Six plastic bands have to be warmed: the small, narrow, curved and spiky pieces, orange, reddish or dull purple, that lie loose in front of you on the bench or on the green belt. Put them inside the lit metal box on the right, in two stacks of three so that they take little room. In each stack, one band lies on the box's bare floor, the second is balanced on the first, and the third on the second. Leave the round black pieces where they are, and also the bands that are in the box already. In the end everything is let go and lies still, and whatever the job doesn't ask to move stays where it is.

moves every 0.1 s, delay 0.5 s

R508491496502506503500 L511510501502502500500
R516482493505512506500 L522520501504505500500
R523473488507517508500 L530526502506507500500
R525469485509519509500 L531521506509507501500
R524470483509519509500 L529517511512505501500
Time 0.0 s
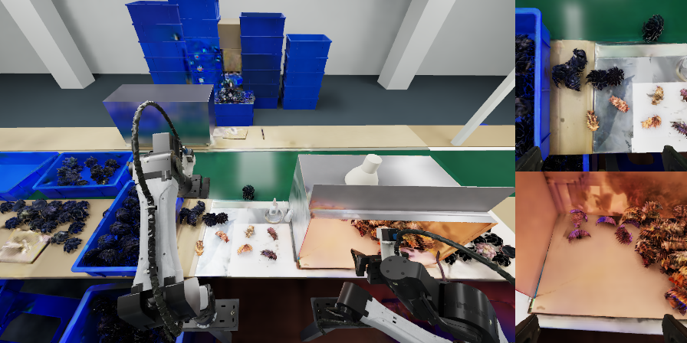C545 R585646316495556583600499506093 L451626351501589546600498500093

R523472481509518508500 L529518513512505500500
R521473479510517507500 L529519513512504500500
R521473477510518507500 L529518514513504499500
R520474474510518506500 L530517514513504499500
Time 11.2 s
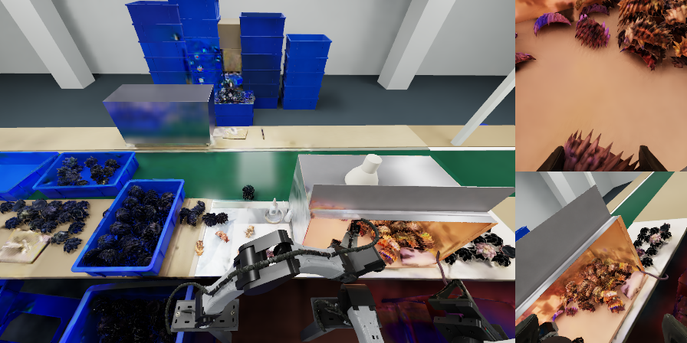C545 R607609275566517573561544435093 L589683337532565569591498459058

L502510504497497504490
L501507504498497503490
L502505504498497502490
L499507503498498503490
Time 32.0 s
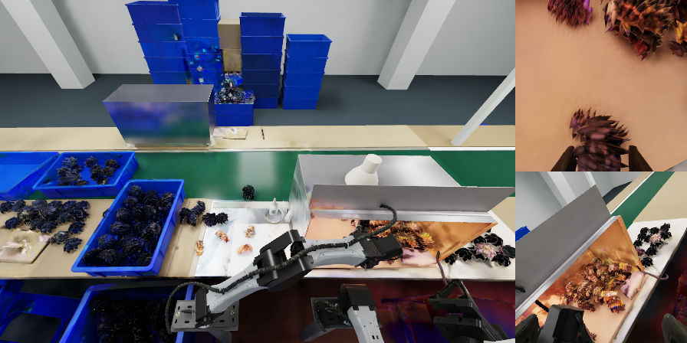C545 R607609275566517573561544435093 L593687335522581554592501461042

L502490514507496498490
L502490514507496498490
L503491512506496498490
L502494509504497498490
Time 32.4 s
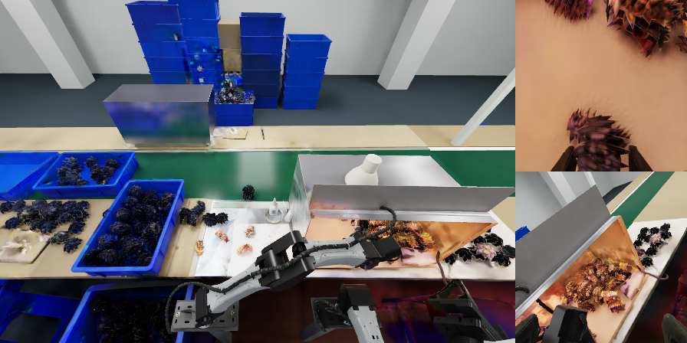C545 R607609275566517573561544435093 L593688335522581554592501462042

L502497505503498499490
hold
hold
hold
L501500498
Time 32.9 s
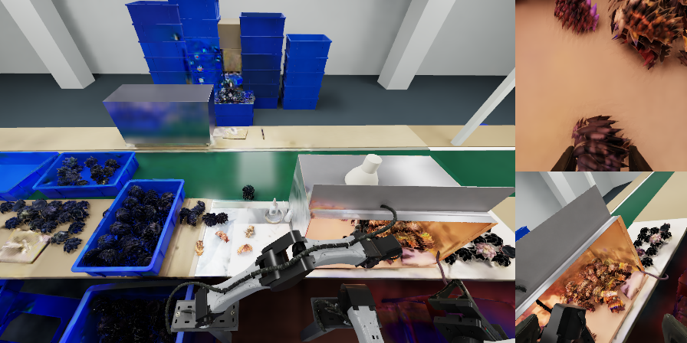C545 R607609275566517573561544435093 L594686338521578559594502465042

L501499498
hold
hold
hold
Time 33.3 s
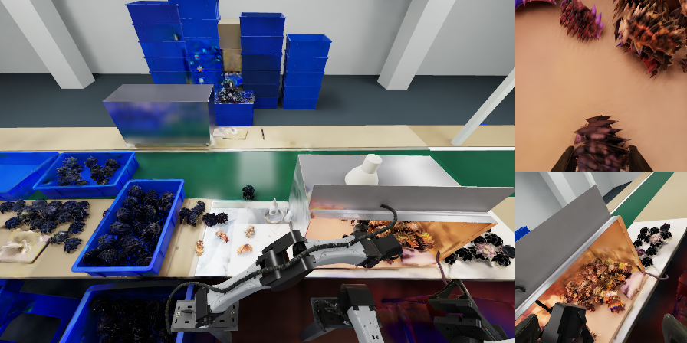C545 R607609275566517573561544435093 L593686339520577560594502466042

L501502499
L501504500
L501506500
L501508499
L500510499
L499512499
L498513499
L497513498
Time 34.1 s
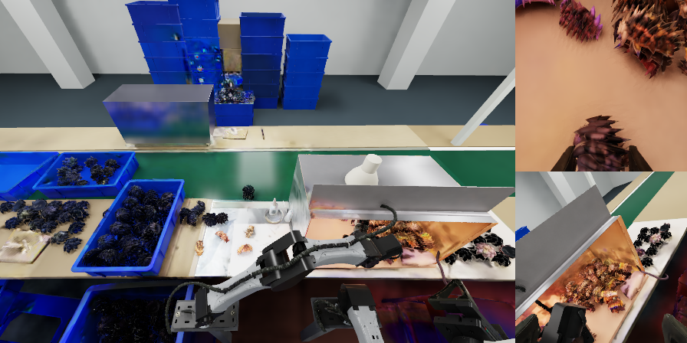C545 R607609275566517573561544435093 L594686339521577560594501466042

L496513498499501503490
L495513498499501503490
L495513498498501503490
L495512498498501503490
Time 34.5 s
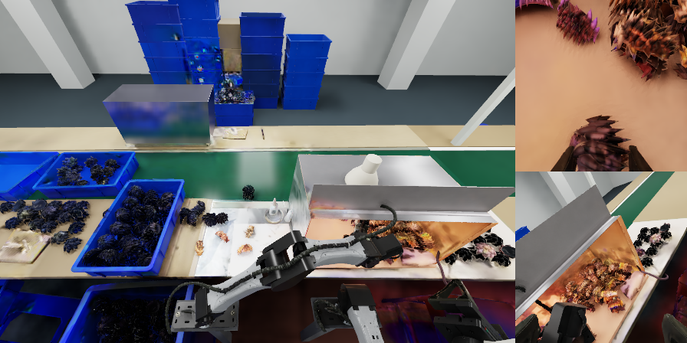C545 R607609275566517573561544435093 L595686339522576560594500466042

L496510498499501503490
L497509497
L498507498
L499504499
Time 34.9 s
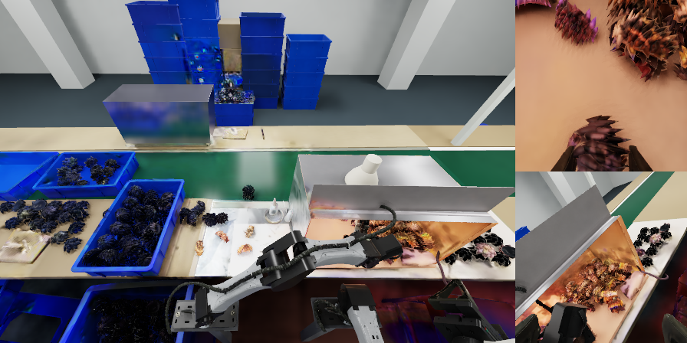C545 R607609275566517573561544435093 L595687339522576561594500466042

L499502499
hold
L500501499499500500524
L500501499499500500524
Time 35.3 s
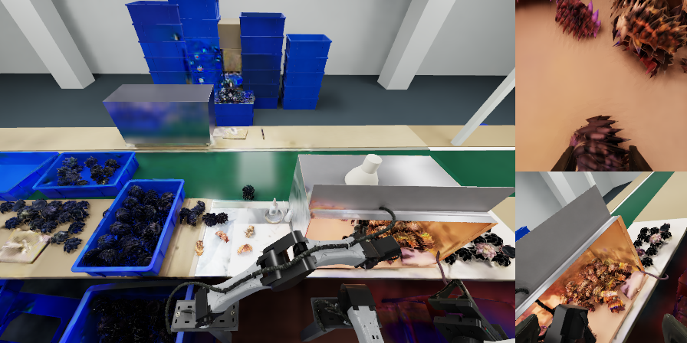C545 R607609275566517573561544435093 L594689339521577560594501466042

L500501500499500500520
hold
hold
hold
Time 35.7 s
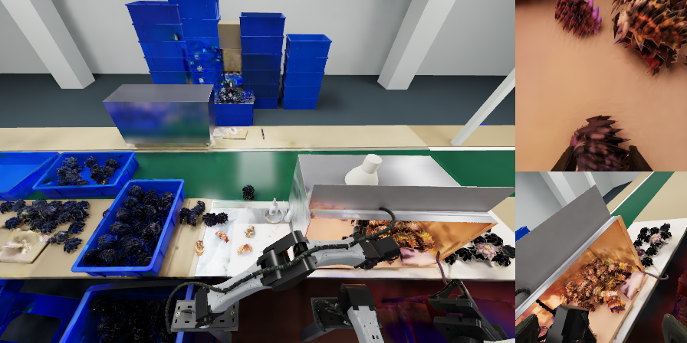C545 R607609275566517573561544435093 L594689339521577560594502465055

hold
hold
hold
hold
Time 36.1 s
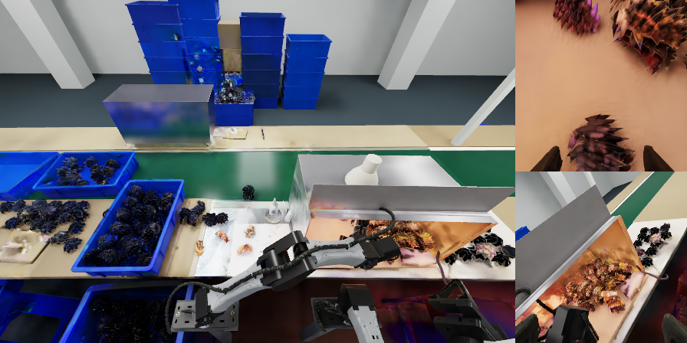C545 R607609275566517573561544435093 L594689339521578559594501465065

L498485495
L496472490
L492459486
L490447482501499497500
L482443478502498496500
L475440478503497494500
L464451481505498494500
L457464486506500495500
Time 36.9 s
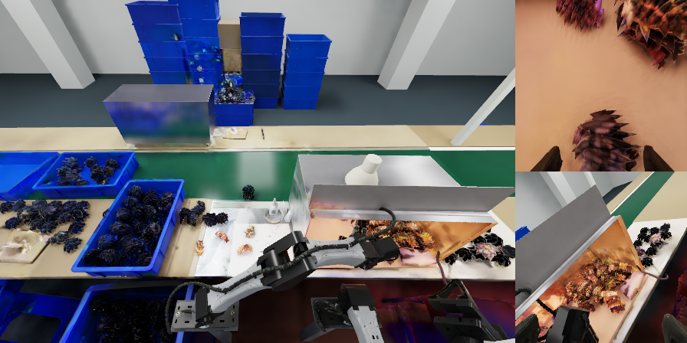C545 R607609275566517573561544435093 L592689337517580558594505465065

L456475489507503494500
L462476492508506491500
L469476490510508489500
L474474488510509488500
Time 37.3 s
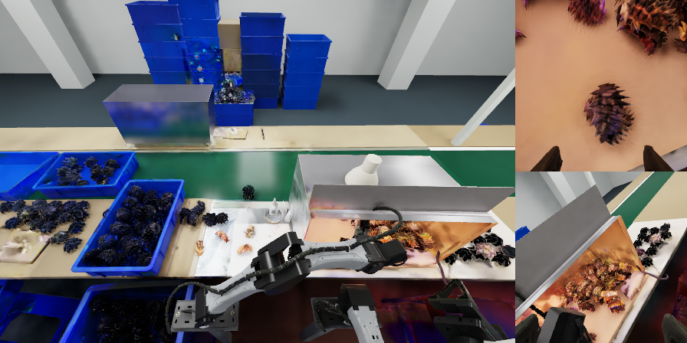C545 R607609275566517573561544435093 L583678329518580558593505464065

L478476484511508487500
L477478482511507488500
L476481480511505488500
L475482480511504488500
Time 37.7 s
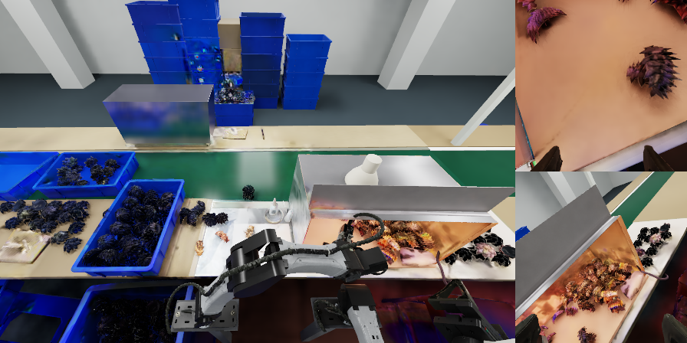C545 R607609275566517573561544435093 L566679324520578559591507459065

L473484483510502488500
L470485485510501489500
L467487493508499489500
L463489499507498490500
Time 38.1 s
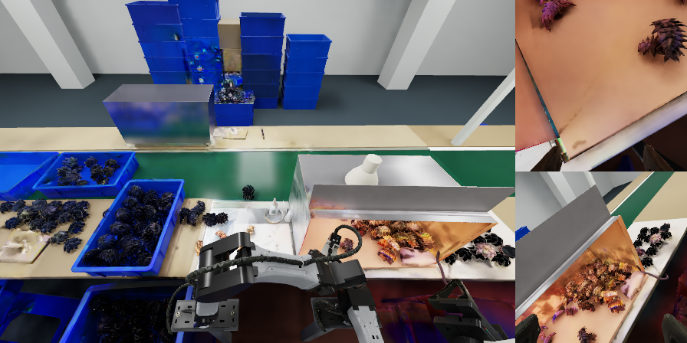C545 R607609275566517573561544435093 L557678317528574561588506452065

L462491509505496491500
L463492515504496492500
L466493521502495493500
L467495526501495494500
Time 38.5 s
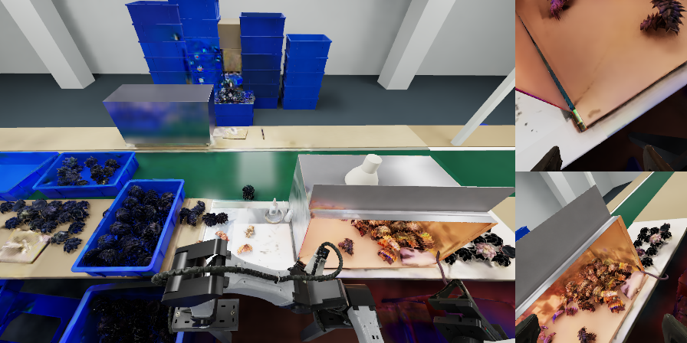C545 R607609275566517573561544435093 L546679310535569563585506447065

L469496527500497496500
L471499525499499497500
L474500525498500498500
L476501525497501498500
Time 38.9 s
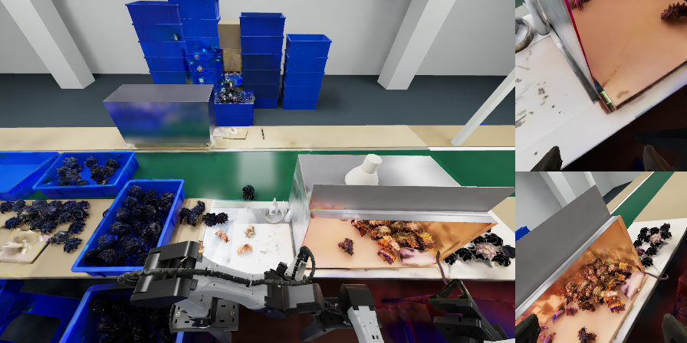C545 R607609275566517573561544435093 L532680313535567566586504450065

L477501526497502498500
L477502526497502498500
L479501526497503498500
L482501527497504498500
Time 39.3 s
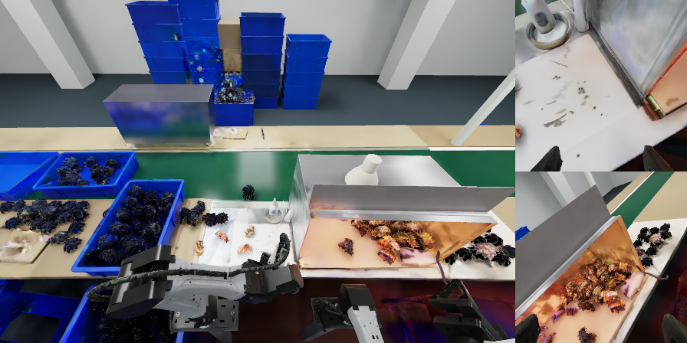C545 R607609275566517573561544435093 L520681323530568567590503456065

L483500527498504498495
L484500527498505498495
L494498518500506497500
L496498517500506497500
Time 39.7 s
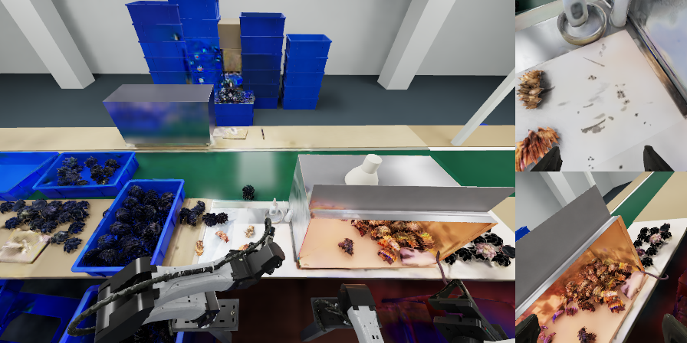C545 R607609275566517573561544435093 L509684332524572565592503462065

L498495517501506497500
L495494521502504497500
L499491518503503496500
L503486518505504495500
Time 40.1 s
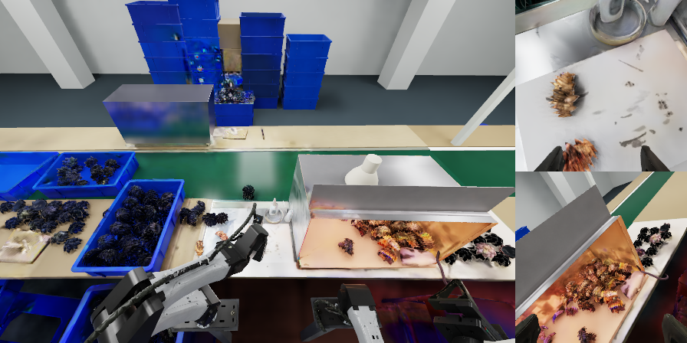C545 R607609275566517573561544435093 L499686341520577561594502466060

L505483519506503495500
L504483520506502495500
L504484519506502496500
L504484518506502496500
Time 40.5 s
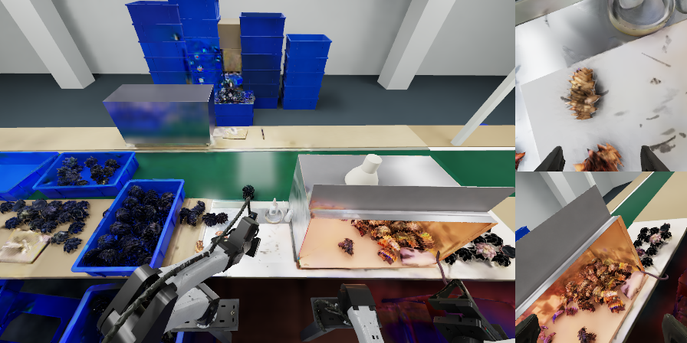C545 R607609275566517573561544435093 L495690344519581556593502465060

L504484518506502496500
L503484518506502495500
L504484517507502495500
L506484515507502496500
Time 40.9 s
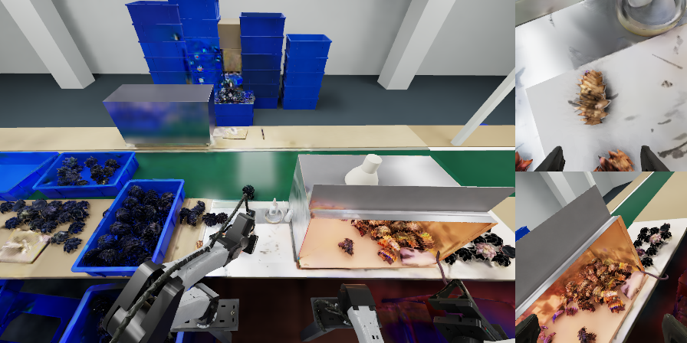C545 R607609275566517573561544435093 L493691346519582554593502464060

L509483513507502496500
L508483512507502496500
L508483512507502496500
L508483511507502496500
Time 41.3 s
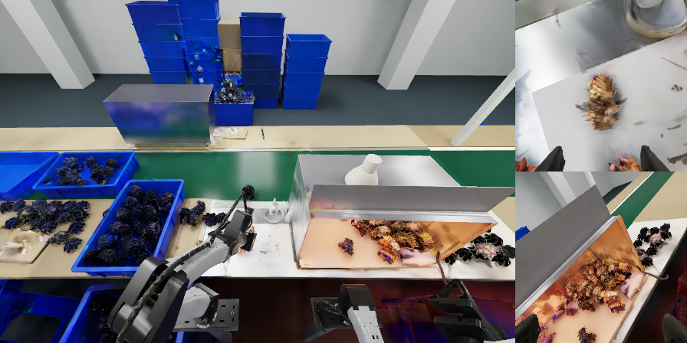C545 R607609275566517573561544435093 L491691348519582554594501465060

L507484510507501496500
L505488508505500497500
L502492504503500498500
L501496502
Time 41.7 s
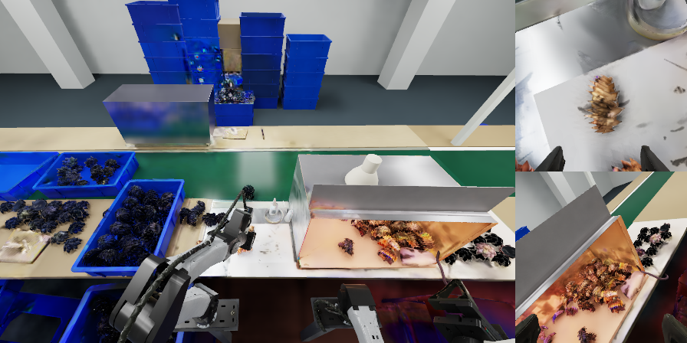C545 R607609275566517573561544435093 L492690349521582554593501463060

hold
hold
hold
hold
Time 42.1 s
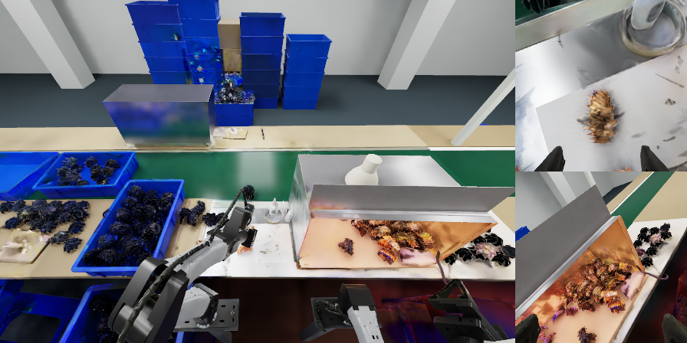C545 R607609275566517573561544435093 L494687352523578558593500463060

L501508503500498500500
L503514507500495500500
L504521510500496500500
L503525510499496501500
L502523509500497501500
L501520507
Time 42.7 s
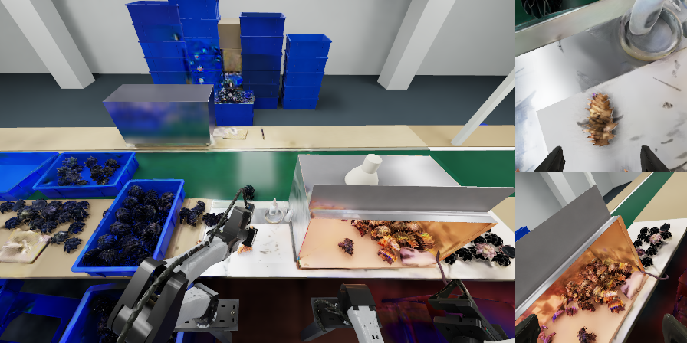C545 R607609275566517573561544435093 L494686352524578558593500463060

L499516504
L498516502
L497517500
L496518499498498502500
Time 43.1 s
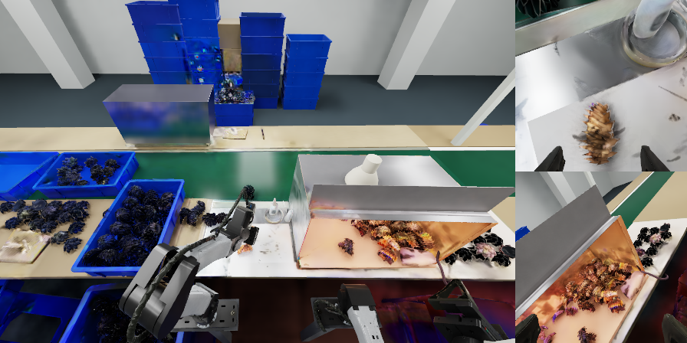C545 R607609275566517573561544435093 L496692356523578558594499465060

L496518498498498502500
L496518497498498502500
L497518497497498502500
L496518496497498502500
